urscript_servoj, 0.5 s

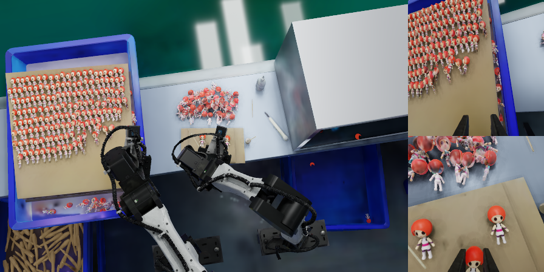R joints 48 106 57 -27 36 68, 306 27 30, 56 -26 -79, -41 -91 0, 17. L joints 26 65 62 -46 7 35, 292 281 232, 65 16 -75, -10 -95 -29, 22. Camera 29 110 1413, 23 -3 -97, -15 -99 0
servoj([0.8433, 1.8559, 0.9912, -0.4771, 0.6308, 1.1845]) # right
rq_move(208) # right
servoj([0.4498, 1.1291, 1.0770, -0.7999, 0.1303, 0.6047]) # left
rq_move(195) # left

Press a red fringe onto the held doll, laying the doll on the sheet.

servoj([0.8456, 1.8792, 1.0144, -0.4564, 0.6591, 1.1949]) # right
rq_move(212) # right
servoj([0.4498, 1.1291, 1.0770, -0.8000, 0.1303, 0.6093]) # left
rq_move(194) # left
